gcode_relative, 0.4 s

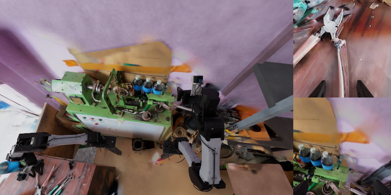R 230 -241 515, 92 16 -36, 17 -98 0, 94. L -242 685 15, -69 -26 -68, -33 94 -2, 45. Camera -149 -46 1033, 51 2 -86, 8 -100 2

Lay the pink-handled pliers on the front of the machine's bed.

T1 G91 G1 X0.0 Y0.0 Z0.0 A0.0 B0.0 C0.0 S94.3
T2 G91 G1 X-0.3 Y0.0 Z0.1 A0.0 B-0.2 C-0.1 S0.5
